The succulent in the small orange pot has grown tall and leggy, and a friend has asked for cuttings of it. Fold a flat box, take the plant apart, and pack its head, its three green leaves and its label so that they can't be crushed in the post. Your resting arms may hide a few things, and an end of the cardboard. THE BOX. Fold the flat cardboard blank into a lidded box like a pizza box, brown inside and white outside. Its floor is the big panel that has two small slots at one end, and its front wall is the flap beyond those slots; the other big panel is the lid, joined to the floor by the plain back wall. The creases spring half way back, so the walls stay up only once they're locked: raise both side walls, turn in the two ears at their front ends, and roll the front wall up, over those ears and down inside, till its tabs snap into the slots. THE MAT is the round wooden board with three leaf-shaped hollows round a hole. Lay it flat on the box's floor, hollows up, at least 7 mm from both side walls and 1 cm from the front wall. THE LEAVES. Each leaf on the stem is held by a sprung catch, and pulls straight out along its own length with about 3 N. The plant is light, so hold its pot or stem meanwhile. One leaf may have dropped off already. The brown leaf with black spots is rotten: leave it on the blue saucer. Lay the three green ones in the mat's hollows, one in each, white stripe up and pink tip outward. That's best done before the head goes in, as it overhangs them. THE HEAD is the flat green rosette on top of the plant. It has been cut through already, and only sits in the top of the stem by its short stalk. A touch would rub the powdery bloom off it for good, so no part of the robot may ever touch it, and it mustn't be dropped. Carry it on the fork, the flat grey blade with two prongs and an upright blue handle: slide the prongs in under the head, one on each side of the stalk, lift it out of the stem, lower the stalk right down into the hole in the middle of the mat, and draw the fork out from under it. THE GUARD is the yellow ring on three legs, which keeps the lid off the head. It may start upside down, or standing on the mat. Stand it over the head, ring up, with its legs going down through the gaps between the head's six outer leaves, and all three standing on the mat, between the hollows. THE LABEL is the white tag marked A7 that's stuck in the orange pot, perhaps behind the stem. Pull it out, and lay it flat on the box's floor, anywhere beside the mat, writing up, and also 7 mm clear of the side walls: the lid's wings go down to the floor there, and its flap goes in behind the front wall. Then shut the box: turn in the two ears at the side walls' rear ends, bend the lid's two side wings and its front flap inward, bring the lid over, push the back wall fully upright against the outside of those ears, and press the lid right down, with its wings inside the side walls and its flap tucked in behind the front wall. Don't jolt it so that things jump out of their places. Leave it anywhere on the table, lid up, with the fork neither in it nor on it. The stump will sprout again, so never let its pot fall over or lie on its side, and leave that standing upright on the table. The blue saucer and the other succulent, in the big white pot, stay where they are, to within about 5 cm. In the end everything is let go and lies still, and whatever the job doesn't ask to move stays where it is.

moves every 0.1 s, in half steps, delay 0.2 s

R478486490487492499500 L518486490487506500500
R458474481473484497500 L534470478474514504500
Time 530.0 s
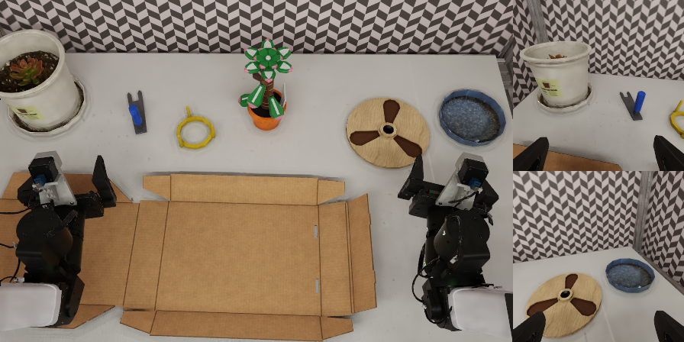C562 R577679352524510597597503476094 L413682353486513598599499514094

R442458473464478497500 L546454471465518504495
R431464473456474495500 L555460470455522506495
R429502468440472492494 L560500466439524508495
R430530461430472490494 L558526458429526512500
R432530456428470489494 L557526451427526511500
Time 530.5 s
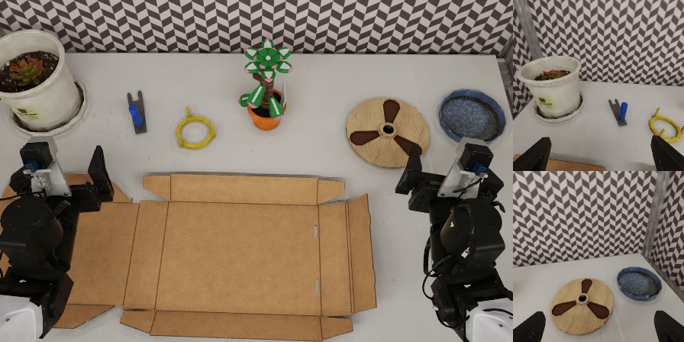C562 R569665349515516598599502485093 L419667350493518598600500507089

R432518451432470489500 L555514446431526511500
R435504449436472491500 L554502443436524510495
R434498446441472491500 L553496441439524509495
R434496446441472491495 L552492440440524510495
R436500447440474492495 L550492439440524510500
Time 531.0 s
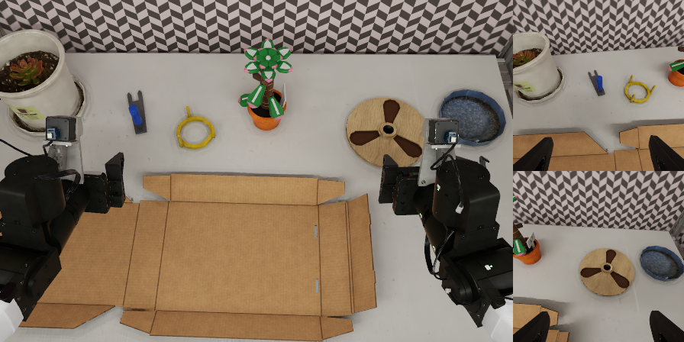C562 R555660344499547588600494504086 L430662345506549587599505491085

R438498443440474492495 L551492437439524509500
R439492441440474492500 L550488435441524508500
R440488440442474491500 L548484434441524508495
R440486440442474491500 L547482431441522508495
R462502448455482493500 L528496443455514506500
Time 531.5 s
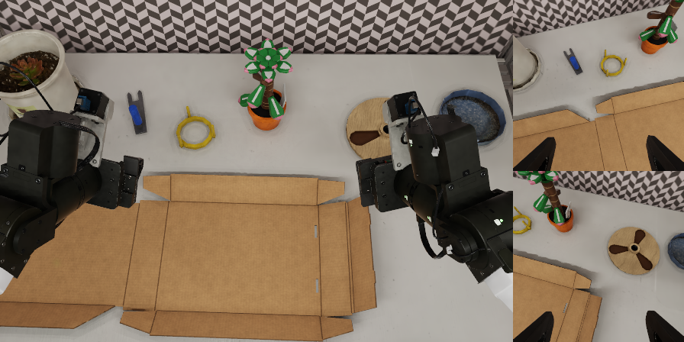C562 R541653339487571569597495524079 L441653339515572568597505474080

R485514456468490494500 L512510450467508505500
R503524464477496496500 L495520458477502503500
R503516475486498498500 L495512472486502502500
R500508487493500501500 L499504482491500500500
R499504493 L501500487
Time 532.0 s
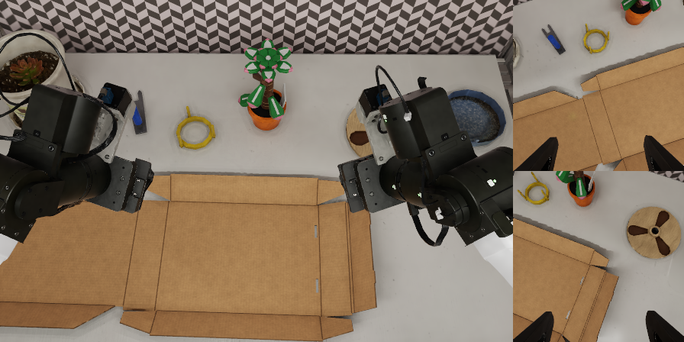C562 R535651333484584552594497534079 L446651333516584551594502466077

R498502495 L501498492
R497502497 L503496497
hold
hold
hold
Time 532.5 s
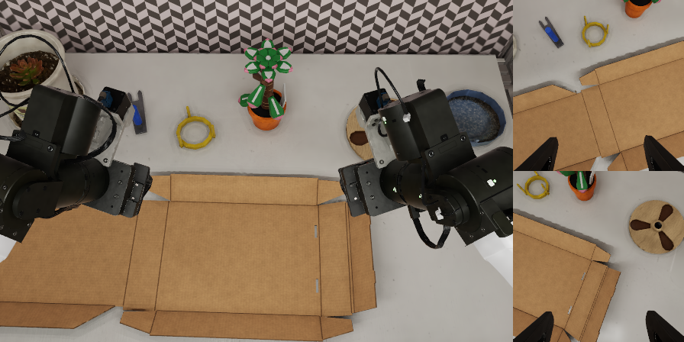C562 R535652332484585550594498534079 L446652331516586548594501466077

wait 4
R503510499499490497494 L513514510498516504500
R506522496497480497494 L524528520497532507500
R509532495497472497493 L535540529493544510500
R511536494498466495500 L540542533494552513500
R511530496502464496494 L542538534497554512500
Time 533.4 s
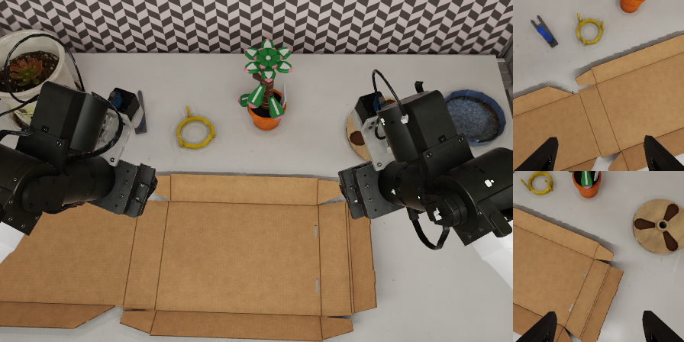C562 R535654331482586548593499538073 L448655332518588544592501460077

R506522496505462498500 L540536533497556512500
R506522496504460500494 L541536532497558512500
R506524496503460499500 L541538532497558512500
R504526495503458499494 L540540527495560511500
R505528494503458499500 L541542525494560513500
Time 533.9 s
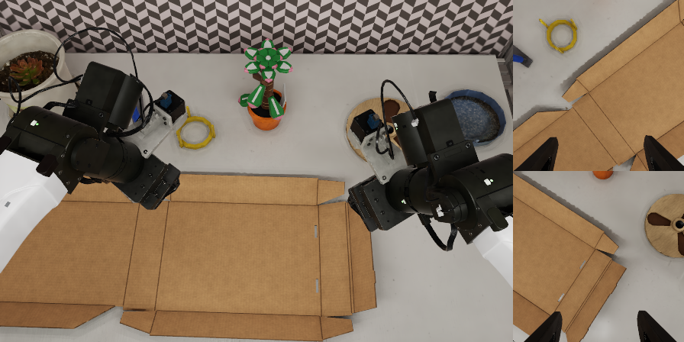C562 R538662330476588540584498554064 L455664340523592532575504434077

R503532493501458498494 L540542523492560512500
R505532494501458498500 L540546518492560514500
R503534493501458498494 L537546515490560513500
R505538494499458497500 L536548512489560515500
R506542492496460498494 L534548511487560514500
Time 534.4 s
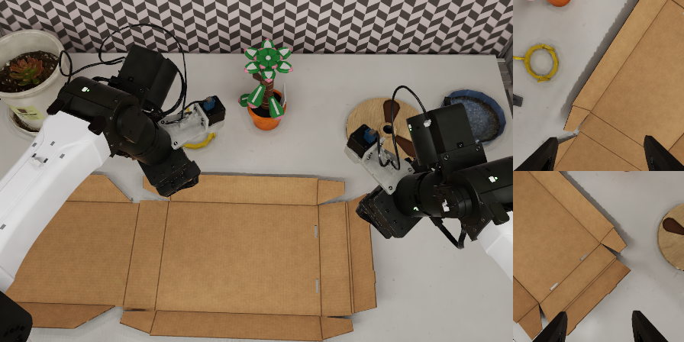C562 R539667329469589534571498571055 L464672347524595520549506413077

R506542492496460498500 L533550509486558516500
R505542489496460498494 L532556508484558515500
R505540489496460498500 L528560506484558515500
R502530490497468501500 L515548496486544511500
R502526490497474501500 L503548488487530509495
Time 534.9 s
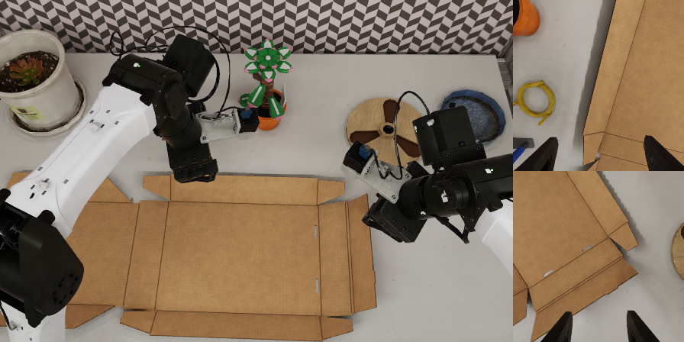C562 R541674328465590525555497584046 L472680355521597509518505402077

R501520489497480501500 L497544483489520506495
R502520490497482503500 L497544488491514505500
R501520492495486502500 L498550490491512505500
R501520492495488502500 L498554490489510504500
R500518491495488502500 L498550490489510504500
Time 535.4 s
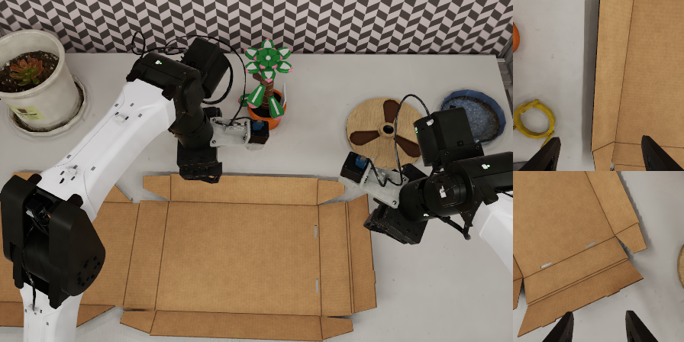C562 R541676328463591521544497590045 L475687356519598504503503400072

R502516490495490502500 L498546490491508505500
R502516490495490502500 L497542488492508503500
R502516490495492502500 L497542488492508503500
R502516490495492502500 L497542488491506505500
R502514490494494504500 L497534488492506503500
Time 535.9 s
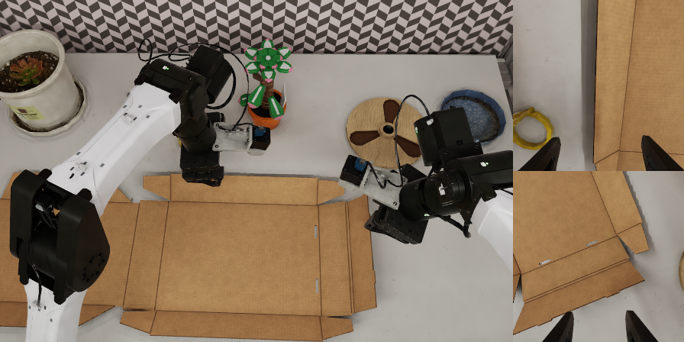C562 R542678328463591520540496592045 L475692357518598502500503400072

R502514490494494504500 L495530487492506503500
R502512490492496503500 L494526484491504505500
R501512489493496501500 L492524483489504504500
R500510491495496502500 L492524483489504504500
R500506491 L492524483489504504500
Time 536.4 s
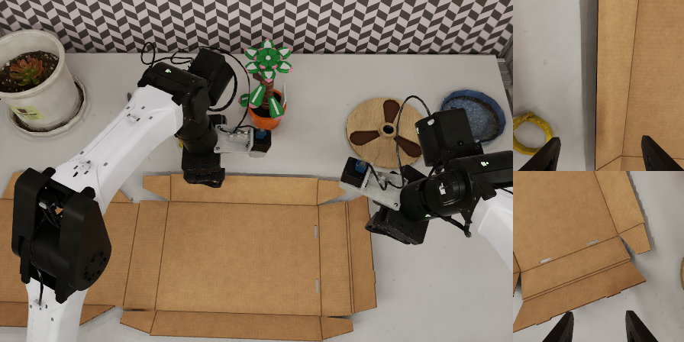C562 R542678328462591519538497593045 L475693357518598503499503400072

R501504492 L492520483492504503500
R500502496 L493514486492502503500
L496506489
hold
L500496500
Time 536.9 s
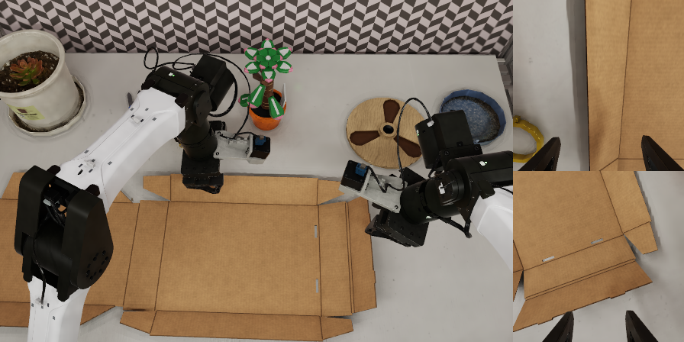C562 R542680327461591516536499593045 L475697356516599499497499400072

L502496501
L501494503
L501496503
L501496503
L503496503
L501496503
L500496504
L501496503
L501496503
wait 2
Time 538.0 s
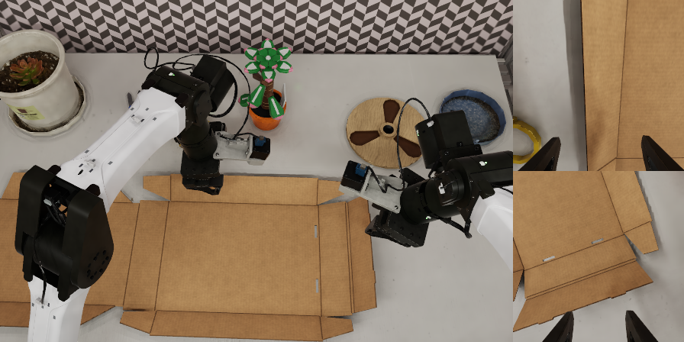C562 R542680327461591516536499593045 L475697355516599498497498400072

hold
R513506501494502489486 L501524498
R525514503491502476486 L501550498
R538518504487502466482 L500574496
R542514508488500459489 L502582496
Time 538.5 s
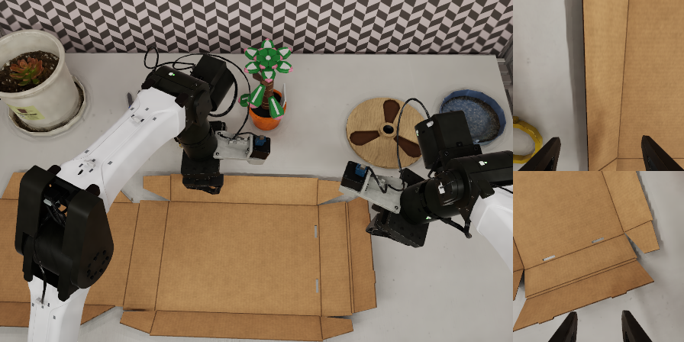C562 R542681326463592515537500593035 L475698355516599498497498400072

R542510508489500457484 L505572504503502497500
R544512505489500456490 L506564507505502498500
R548514502488500455485 L506556507
R549514503488500455490 L505550504
R538534504492502465500 L503536503
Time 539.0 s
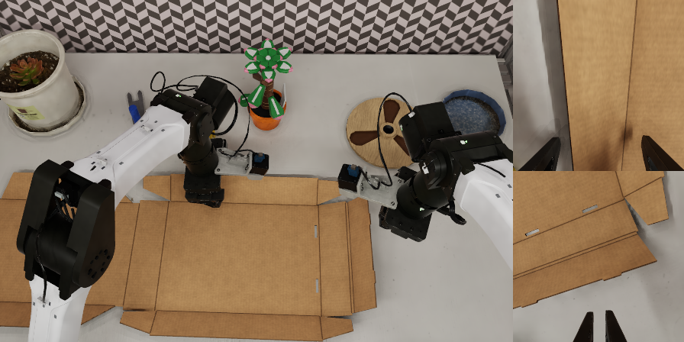C562 R549685327483598506537501593007 L474710354516599497497498400072

R525556503497502477500 L502526501
R514562502500502487500 L501526498
R498568504501500492500 L501526498
R482564516505500494500 L501526498
R463538518506500496500 L501526498
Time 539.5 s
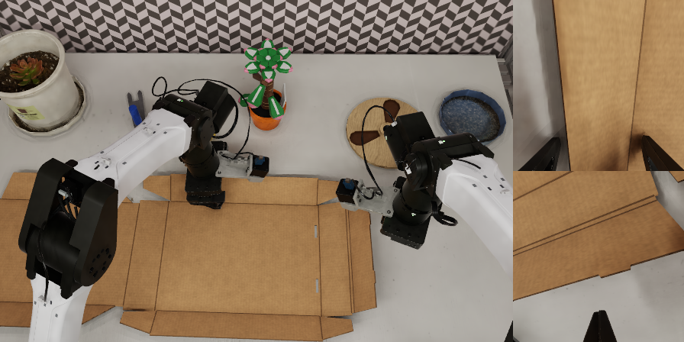C562 R554695326498600498537502593000 L474712354516599498497498400072

R452514518506500496500 L501526498
R453488516508502497500 L501526498
R457474518508504497500 L501526498
R458472516505504498500 L501526498
R461472513 L501526498
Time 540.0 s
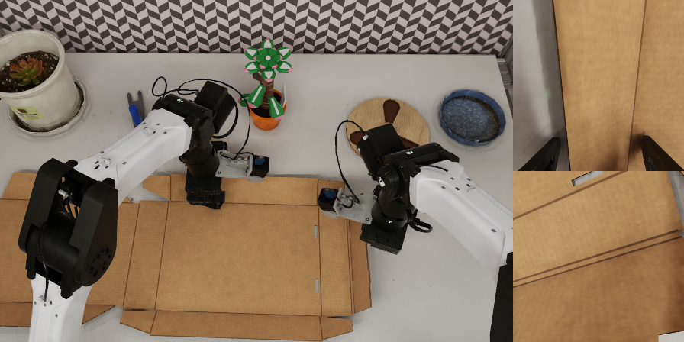C562 R547701326500600499535501594000 L474712354516599498497498400072

R474482508 L501526498
R487488505 L501526498
R504464515 L501526498
R513438524 L501526498
R519418531 L501526498
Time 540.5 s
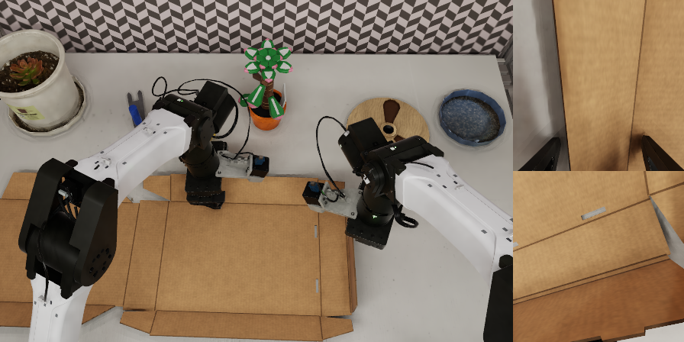C562 R541698327500600500536500593000 L474712354516599498497498400072

R523422541504496506500 L501526498
R525434547500490513500 L501526498
R518460532497490512500 L501526498
R502484538500484520500 L501526498
R492500542505480528500 L501526498
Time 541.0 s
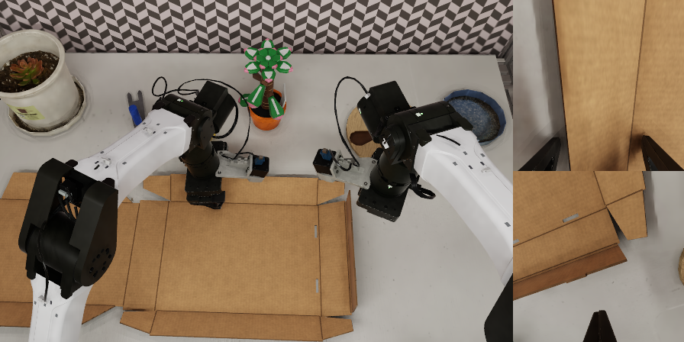C562 R544684337495600505538497592000 L474712354516599498497498400072

R483506561509476537500 L501526498
R482504578515476544500 L501526498
R475512588519476546500 L501526498
R470520585520474547500 L501526498
R472544562517478534500 L501528498
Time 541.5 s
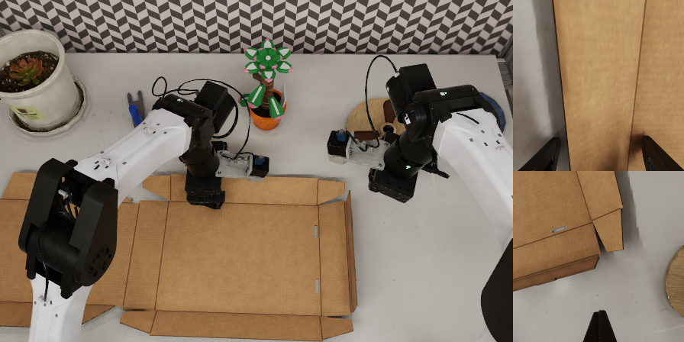C562 R545686345477597504531503595000 L474712354516599498497498400072

R475560541516484523500 L501526498
R480554524513488515500 L501526498
R486564516509492509500 L501526498
R487572518508494506500 L501526498
R490566517507496503500 L501526498
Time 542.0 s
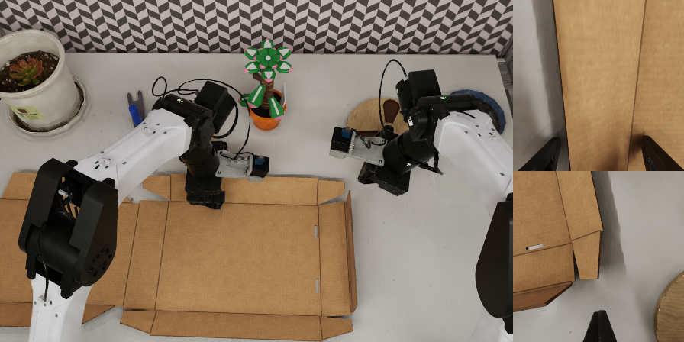C562 R543697352461592507523503597000 L474712354516599498497498400072

R475536513507496503500 L501526498
R458502510507496503500 L501526498
R443478505507498503500 L501526498
R440470497 L501526498
R445460495 L501526498
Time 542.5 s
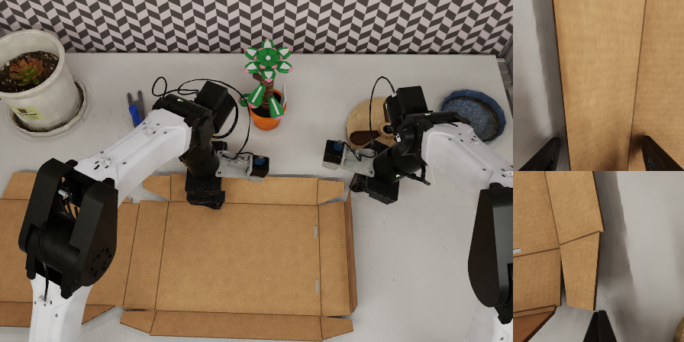C562 R540706353460591507521501598000 L474712354516599498497498400072

R451452497505502502500 L501526498
R450446499508502501500 L501526498
R448444503508504501500 L501526498
R464450508508504501500 L501526498
R476458509508504501500 L501526498
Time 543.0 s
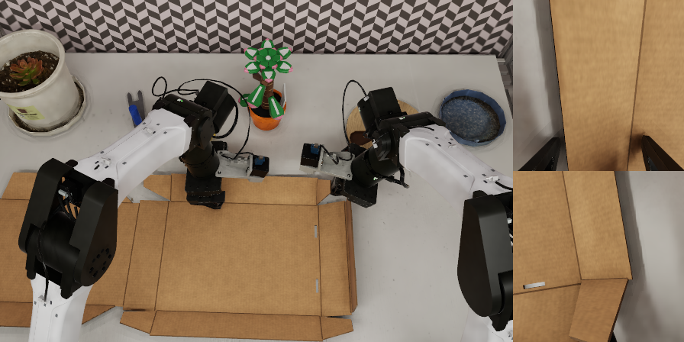C562 R530704350460591505519503598000 L474712354516599498497498400072

R494436508506504501500 L501526498
R507408510506502501500 L501526498
R513382510508502501500 L501526498
R511400509508500501500 L501526498
R516424474 L501526498
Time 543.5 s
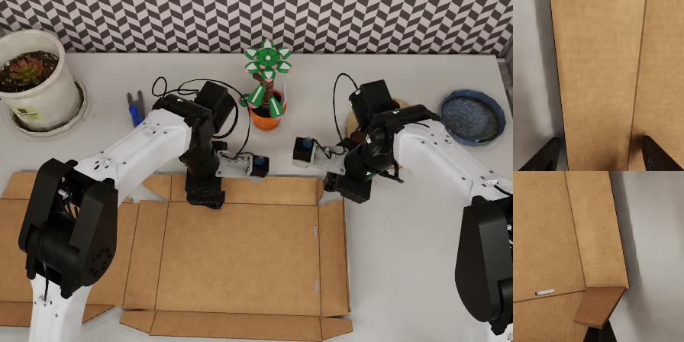C562 R527698351460591506521503598000 L475712354516599498497498400072

R519450438 L501526498
R520460421 L501526498
R519464414 L501526498
R515470419506498501500 L499528497
R514482416506498501500 L501526498
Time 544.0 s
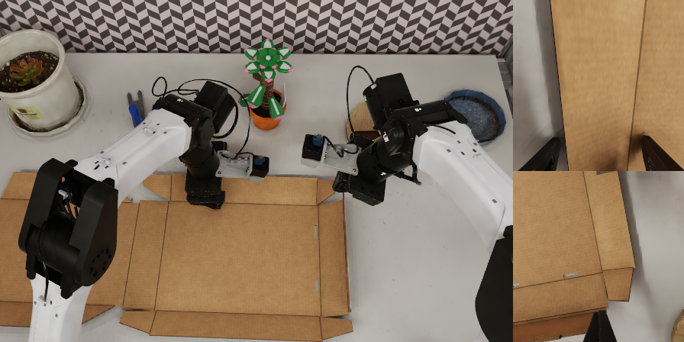C562 R530688343460591507521502598000 L475712354516599498497498400072

R508484449508500501500 L501526498
R505484452508500501500 L501526498
R505486445508500501500 L501526498
R508490425506500501500 L501526498
R505484445506500501500 L501526498
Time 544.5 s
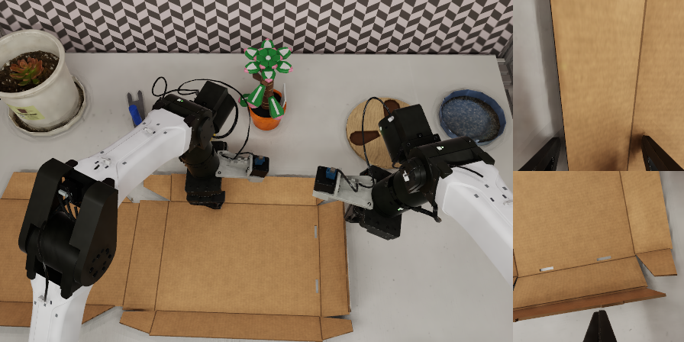C562 R534687328460591507521502598000 L475712354516599498497498400072

R504484449508500501500 L501526498
R507490442 L501526498
R511496417 L501526498
R509490442 L501526498
R509488442 L501526498
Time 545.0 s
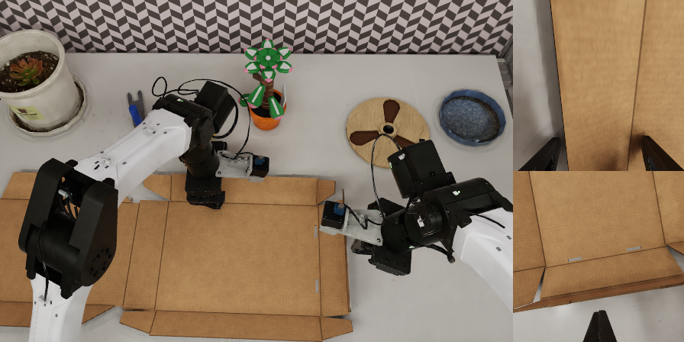C562 R535686314459591507520501598000 L475712354516599498497498400072

R511494437 L501526498
R514500421 L501526498
R512496440 L501526498
R512496450 L501526498
R510500458 L501526498
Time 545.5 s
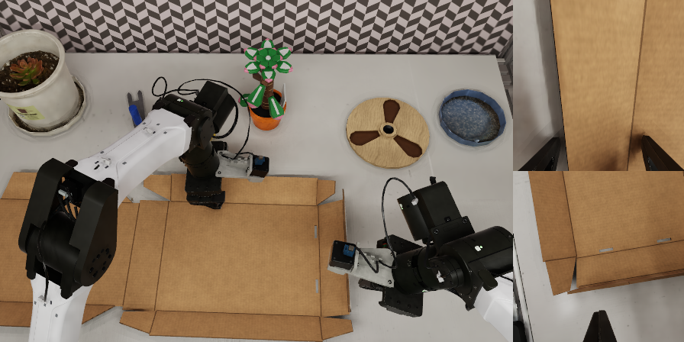C562 R537685300458590509519499598000 L475712354516599498497498400072

R511502457 L501526498
R511498461 L501526498
R510498469 L501526498
R509500476 L501526498
R507500479 L501526498
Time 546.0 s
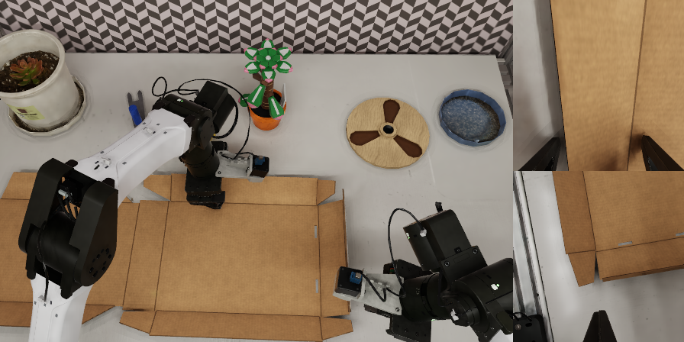C562 R538685292458590509519499598000 L475712354516599498497498400072

R506500481 L501526498
R506498481 L501526498
R508500482 L501526498
R508500488 L501526498
R505500494 L501526498
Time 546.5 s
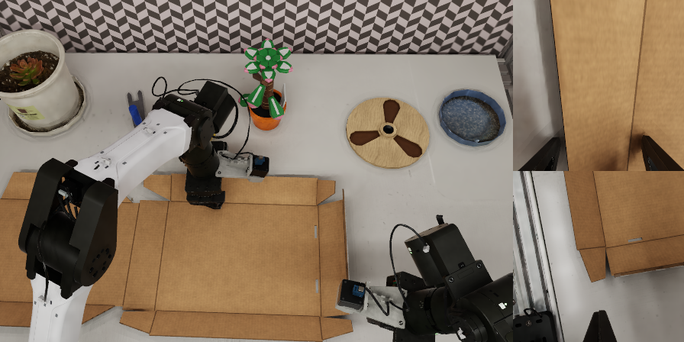C562 R539685288458590509520500598000 L475712354516599498497498400072

R503498497 L501526498
L501526498
L499526497
R504498502 L501526498
L501526498
